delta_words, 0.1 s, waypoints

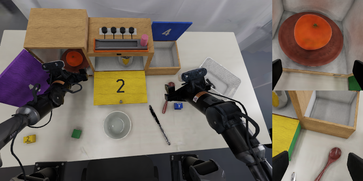R 206 497 182, -18 77 62, 96 0 28, 82. L -234 605 272, 2 65 76, 98 -16 12, 99. Camera 707, 8 95 30, 100 -9 0

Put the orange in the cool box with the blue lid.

R right 0 tipaway 0 L left 9 up 4 away 28 tipaway 3 ccw 9 tipright 6 open 1
